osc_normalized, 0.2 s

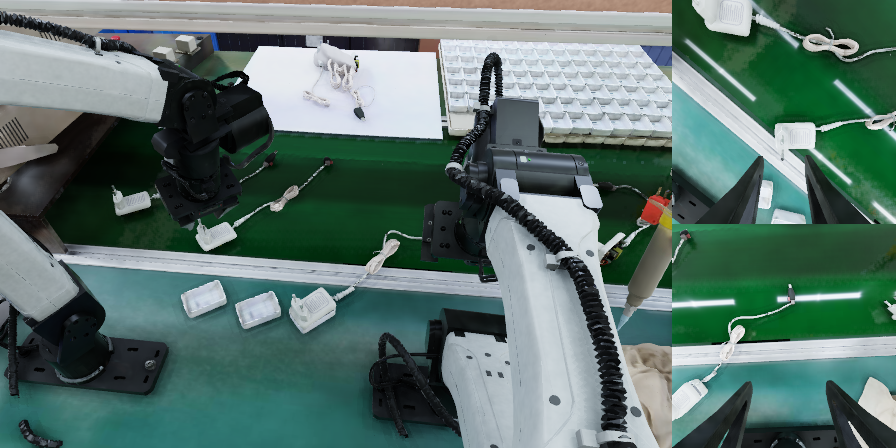R 155 -247 119, 50 -2 -87, -4 -100 0, 74. L 219 138 74, 20 25 -95, 66 -75 -5, 41. Camera -227 -126 554, 68 8 -73, 11 -99 -2

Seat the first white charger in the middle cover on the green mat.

[0.000, 0.000, 0.000, 0.000, 0.000, 0.000, -0.58, -0.001, 0.006, -0.005, -0.001, -0.013, 0.031, 0.11]
